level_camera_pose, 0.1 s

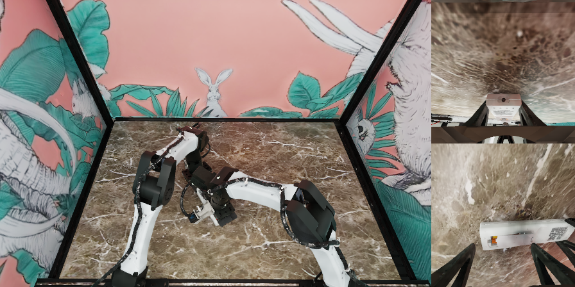R 12 841 366, -5 99 9, -51 -10 86, 89. L -55 864 474, 16 93 -33, 87 3 50, 48. Camera 881, 0 78 63, 100 0 0
R503710341495599509449490586089 L486716368516593467587503550048

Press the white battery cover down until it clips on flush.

R503710341495599510450489586088 L487718369517593468586502551030
